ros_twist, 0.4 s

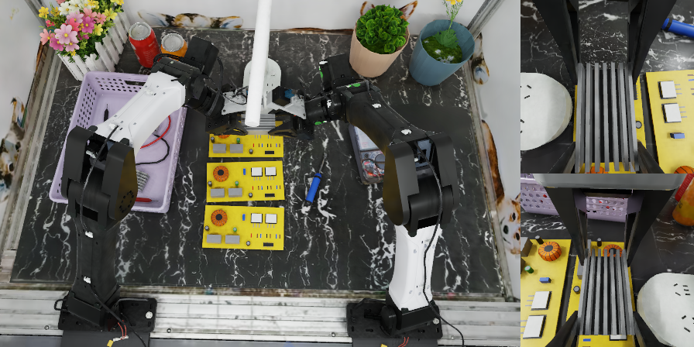R 428 -39 83, -2 84 -54, 100 4 3, 45. L 426 32 85, -1 -63 -78, -100 0 1, 44. Camera -2 -3 895, 35 -1 -94, 2 -100 2

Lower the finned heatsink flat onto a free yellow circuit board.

right_twist: {linear: {x: 0.026, y: -0.020, z: -0.060}, angular: {x: 0.00, y: 0.01, z: 0.00}}
right_gripper: {position: 0.000}
left_twist: {linear: {x: 0.024, y: -0.020, z: -0.060}, angular: {x: 0.01, y: 0.00, z: 0.00}}
left_gripper: {position: 0.000}
